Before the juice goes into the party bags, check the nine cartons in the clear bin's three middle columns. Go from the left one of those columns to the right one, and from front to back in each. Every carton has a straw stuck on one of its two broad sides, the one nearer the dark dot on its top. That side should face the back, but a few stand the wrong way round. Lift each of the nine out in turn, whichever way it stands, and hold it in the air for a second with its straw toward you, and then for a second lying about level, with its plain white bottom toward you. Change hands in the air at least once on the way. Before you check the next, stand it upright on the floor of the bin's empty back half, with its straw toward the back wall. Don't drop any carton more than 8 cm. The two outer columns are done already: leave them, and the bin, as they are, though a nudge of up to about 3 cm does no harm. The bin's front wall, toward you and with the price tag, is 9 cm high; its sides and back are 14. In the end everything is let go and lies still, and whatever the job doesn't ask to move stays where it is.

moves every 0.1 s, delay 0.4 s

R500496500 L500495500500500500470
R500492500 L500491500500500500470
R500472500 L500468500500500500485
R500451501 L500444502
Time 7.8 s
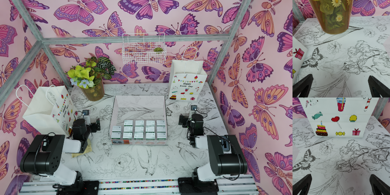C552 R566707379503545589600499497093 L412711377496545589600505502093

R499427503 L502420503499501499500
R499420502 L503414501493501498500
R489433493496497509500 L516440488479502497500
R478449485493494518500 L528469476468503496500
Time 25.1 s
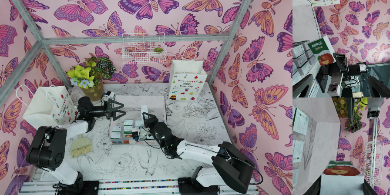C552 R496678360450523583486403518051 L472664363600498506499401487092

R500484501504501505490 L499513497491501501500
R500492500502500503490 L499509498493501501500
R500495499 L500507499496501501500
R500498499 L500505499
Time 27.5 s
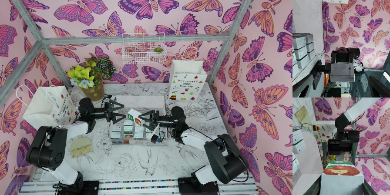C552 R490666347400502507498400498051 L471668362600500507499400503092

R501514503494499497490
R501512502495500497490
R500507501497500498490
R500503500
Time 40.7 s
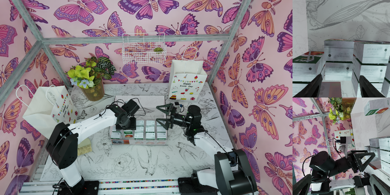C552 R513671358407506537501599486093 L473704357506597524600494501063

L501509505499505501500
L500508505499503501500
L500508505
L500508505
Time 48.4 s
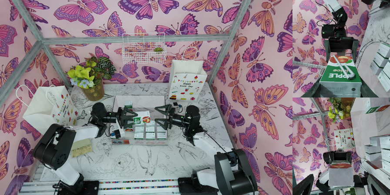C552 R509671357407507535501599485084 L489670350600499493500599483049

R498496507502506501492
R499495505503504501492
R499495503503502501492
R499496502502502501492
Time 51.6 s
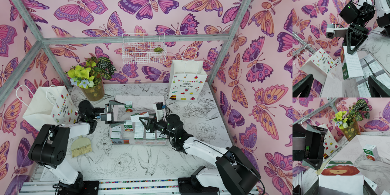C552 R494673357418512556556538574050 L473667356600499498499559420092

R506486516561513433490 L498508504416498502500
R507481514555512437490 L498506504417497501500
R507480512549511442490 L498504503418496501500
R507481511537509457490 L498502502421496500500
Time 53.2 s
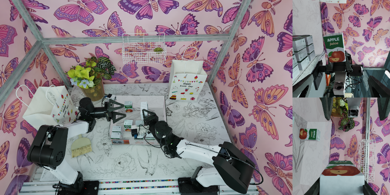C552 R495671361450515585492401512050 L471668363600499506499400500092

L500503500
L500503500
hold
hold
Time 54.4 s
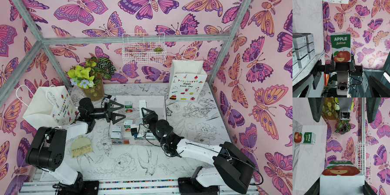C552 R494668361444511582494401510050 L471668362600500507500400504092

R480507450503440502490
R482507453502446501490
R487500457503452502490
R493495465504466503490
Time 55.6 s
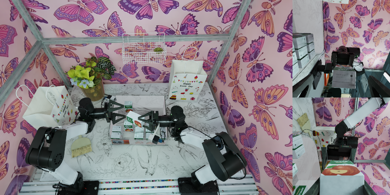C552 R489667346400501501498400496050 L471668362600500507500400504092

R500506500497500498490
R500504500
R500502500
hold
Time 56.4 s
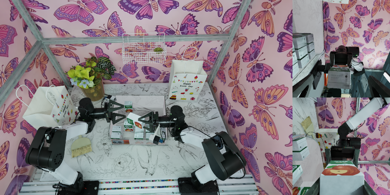C552 R490669345400504499496400500050 L471668362600500507500400504092

L506500496500500500495
L518501486500501500492
L528501477500500500492
L534499471501500500492
L532493472503499499492
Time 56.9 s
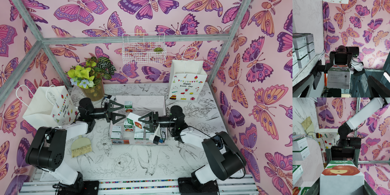C552 R490669345400504499496400500050 L471668362600500507500400504089

L520488484504497499492
L511489493504497499492
L504491500503497499492
L502493500502498499492
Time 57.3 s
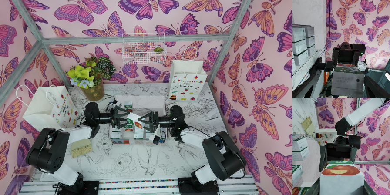C552 R490669345400504499496400500050 L480672354600502504501400507077

L501493500502498499492
R500498500 L501494500501498499492
R500498500 L500495500500498500492
R500498500 L500496499499499500492
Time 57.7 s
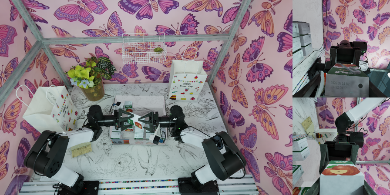C552 R490669345400504499496400500050 L484671352600501505501400505065

R500498500 L500498499499499500492
R500498500 L500499499499500500492
L500500499499500500492
L500500499499500500495
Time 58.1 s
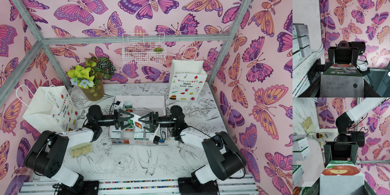C552 R490669345400504499496400501050 L484670352600500506500400502054

L500500499499500500495
L500500500499500500506
hold
hold
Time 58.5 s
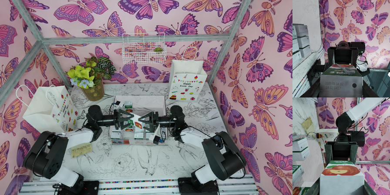C552 R490669345400504498496400500050 L484669352600500507500400502051

R501499500501501501540 L500500500499500500490
R501499500501501501540
R511501495499500500529
R520507490495500498505 L501494500504501499490
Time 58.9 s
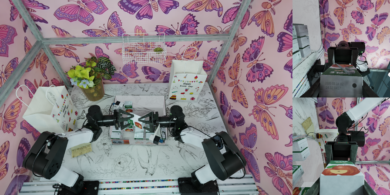C552 R490669345400504498496400501050 L484669352600500507500400502051

R531509483494500497500 L501493500505501499490
R536512476493499497500 L500494501504501499490
R528513480492500497500 L497495509505499502490
R518514487490500498500 L495497517505497504490
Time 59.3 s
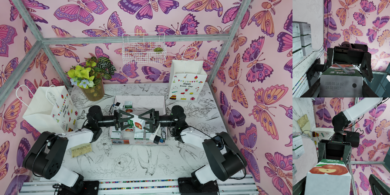C552 R492666345400501500499400494093 L484671352600502508501400508050

R510518500475505498500 L490497532510491515490
R509524510461510498500 L487496544515486524490
R512522517441516502500 L483500552520481539490
R514522523426521506500 L479509554521478551490
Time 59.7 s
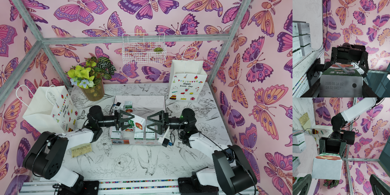C552 R501663342400500503500400490093 L484671352600502507502400507050

R517526527414524512500 L475527553518478562490
R520529530408525517500 L471542551515478569490
R522532528406525522500 L471556547509481574490
R522533526406524527500 L466563543506481576490
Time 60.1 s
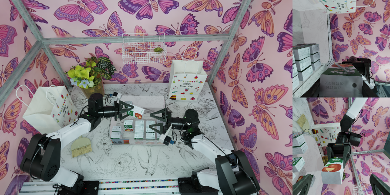C552 R504661344401499512502401514093 L482666367595522524524403493050

R517534519408519531500 L465553532503484572490
R514534514409515534500 L465537522503486566490
R509534508411511536500 L469523511502490549490
R506532504413508537500 L473517504501493535490
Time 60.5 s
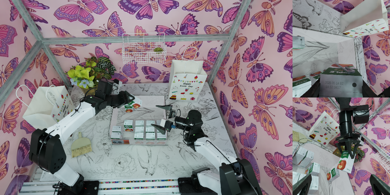C552 R509661352406499533526436572093 L479671384560563549576436489050

R504530501415506539500 L476527500500495522490
R502529500415505539500 L483537501501496514490
R502528499417504539500 L488550503501497509490
R502527499418504539500 L492558504501498507490
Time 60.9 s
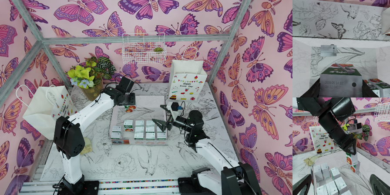C552 R513663356411501545545512589093 L475683391513584553599487496050

R502526499426504535500 L497549510503498504490
R501526498434504530500 L500542516505499502490
R501526498450503521500 L500530519505499502490
R501526498463502513500 L500521520505499502490
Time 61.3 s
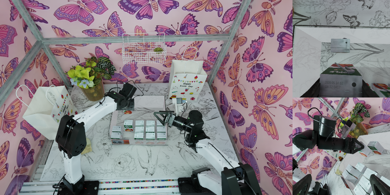C552 R513664356412501547529580553093 L470695388501586550600500499050

R501525498475501507500 L499516517504499502490
R501525498482501503500 L496515513503498502490
R501525498486501500500 L495513510503498502490
R501525498488501499500 L494513507502498503490
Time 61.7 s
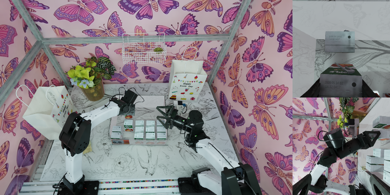C552 R513664356413501549502600502093 L471708390500586551600501498050

R501525498489501499500 L494513505501498503490
R501522498491500499500 L493512504500498504490
R500515499494500499500 L493512504500498504490
R500508500497500499500 L492511503500498504490
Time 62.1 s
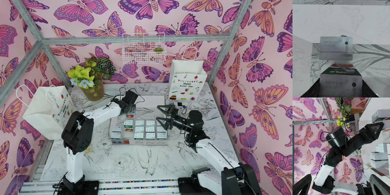C552 R513665356413501549498600495093 L472709392501585553600500498050

R500503500 L492511503500498504490
L493510504500498504490
L493509503500499504490
L494506502
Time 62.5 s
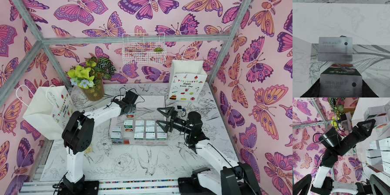C552 R513670355413506549499599487093 L472710393501585553600500498050

L497501501
L499498501
hold
hold
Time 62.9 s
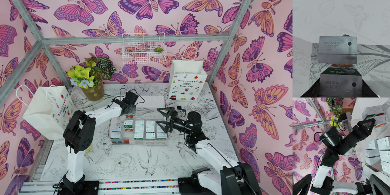C552 R513671355413507549499599486093 L470713393499585552600502499050

hold
L501499499500500499514
L500500500500500499514
L500499500500500499510
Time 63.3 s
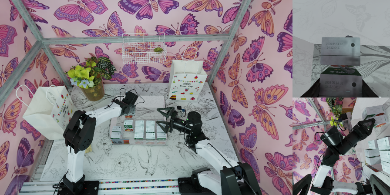C552 R513671355413507549499599486093 L470713394498585553600503499050

L500501497
L499494495
L498486493
L498471492
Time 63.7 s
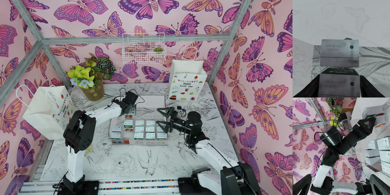C552 R513671355413507549500599486093 L470712394498584554600503499063

L499454491
L501445488498500499500
L501445484497500498500
L502464465490500498500
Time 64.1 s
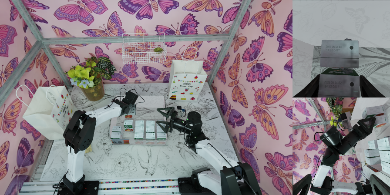C552 R513671355413507549500599486093 L470712394498584554600503499063

L502483449483500497500
L507499433476501495500
L510506425472501493500
L508516432474501493500
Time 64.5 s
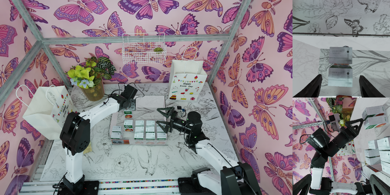C552 R513671355413507549500599486093 L470698394498583555600502500063

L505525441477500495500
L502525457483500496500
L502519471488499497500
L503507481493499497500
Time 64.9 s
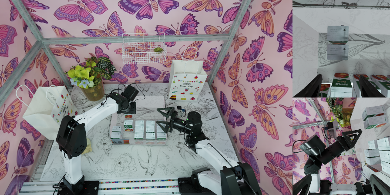C552 R513671355413507549500599486093 L472696381502591542600498499063

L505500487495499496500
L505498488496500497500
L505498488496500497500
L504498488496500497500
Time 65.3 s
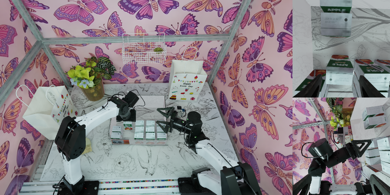C552 R513671355413507549500599486093 L472703371503596529600497499063

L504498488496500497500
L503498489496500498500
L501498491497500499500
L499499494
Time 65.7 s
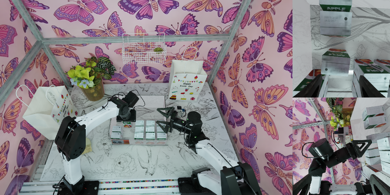C552 R513671355413507549500599486093 L472704371504596529600496500063

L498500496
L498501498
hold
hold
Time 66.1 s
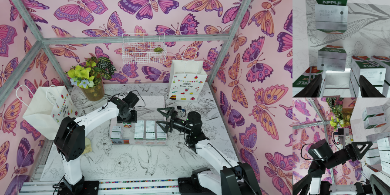C552 R513671355413507549500599486093 L474703368506596527600493500063

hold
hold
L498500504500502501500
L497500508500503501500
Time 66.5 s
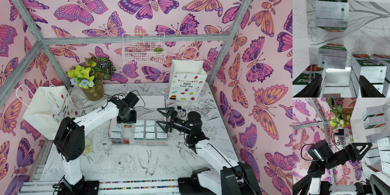C552 R513671355413507549500599486093 L473703367506597525600494500063

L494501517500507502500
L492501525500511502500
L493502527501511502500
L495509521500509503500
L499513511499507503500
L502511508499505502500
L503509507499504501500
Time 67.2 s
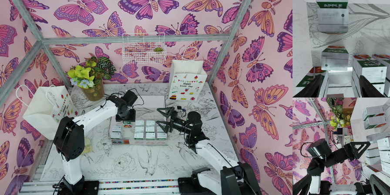C552 R513671355413506549500599486093 L472701371507596526600494495063

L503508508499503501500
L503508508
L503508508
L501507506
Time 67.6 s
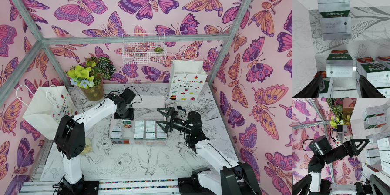C552 R513671355413506549500599486093 L470702373507597525599496490063

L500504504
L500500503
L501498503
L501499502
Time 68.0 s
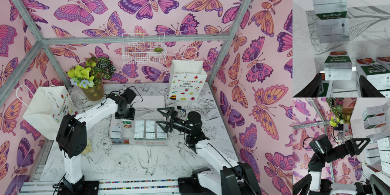C552 R513671355413506549500599486093 L471704373506597524599496488063

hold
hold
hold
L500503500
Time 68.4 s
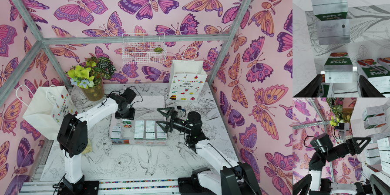C552 R513671355413506549500599486093 L471704374506597524599497487063

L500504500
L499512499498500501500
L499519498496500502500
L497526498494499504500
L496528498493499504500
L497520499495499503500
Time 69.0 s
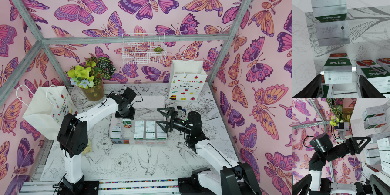C552 R513671355413506549500599486093 L471704375507597525599496487063

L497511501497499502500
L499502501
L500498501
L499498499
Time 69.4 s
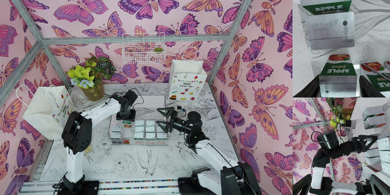C552 R513671355413506549500599486093 L470713374503598518599499488063

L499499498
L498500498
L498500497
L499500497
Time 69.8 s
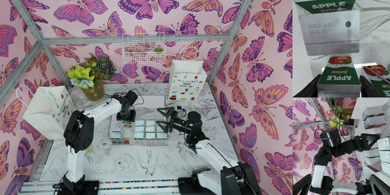C552 R513671355413506549500599486093 L470714375503598518599499488063

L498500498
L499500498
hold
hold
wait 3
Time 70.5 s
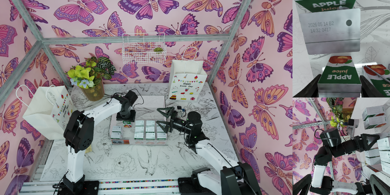C552 R513671355413506549500599486093 L470714375502599517599500488063

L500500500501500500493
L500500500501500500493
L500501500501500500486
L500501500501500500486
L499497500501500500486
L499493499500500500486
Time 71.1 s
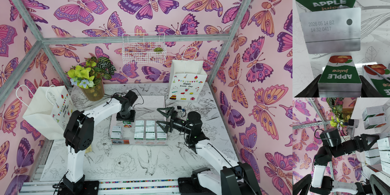C552 R513671355413506549500599486093 L470713375502599517599500488058

L496473497500500500486
L494453495501500500493
L495428496501500499493
L496410498503500498493
